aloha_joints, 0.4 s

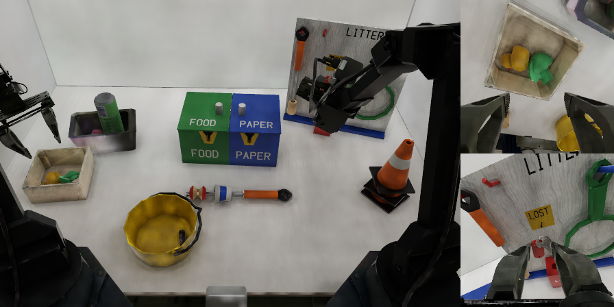R joints 13 23 34 37 -54 -2, 528 -258 186, 95 -26 -17, -31 -91 -29, 34. L joints 29 22 9 -12 75 2, 342 437 136, -13 -29 -95, 53 -83 18, 65. Camera -257 -6 697, 72 1 -70, 1 -100 0
[0.511, 0.390, 0.150, -0.211, 1.306, 0.040, 0.98, 0.232, 0.405, 0.599, 0.653, -0.943, -0.038, 0.51]

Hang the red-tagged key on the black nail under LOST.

[0.511, 0.390, 0.150, -0.211, 1.306, 0.040, 1.00, 0.230, 0.382, 0.567, 0.702, -0.912, -0.090, 0.42]
